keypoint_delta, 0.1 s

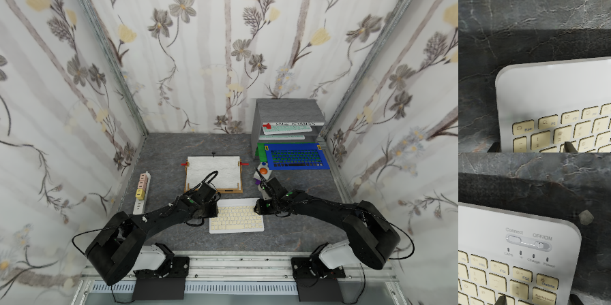R 156 838 334, -36 91 19, 93 33 18, 40. L -61 837 322, 31 91 28, 95 -32 -1, 41. Camera 878, 1 78 63, 100 -2 0

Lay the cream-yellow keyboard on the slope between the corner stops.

R473483518482481515469487518 L496482525522479507536488517
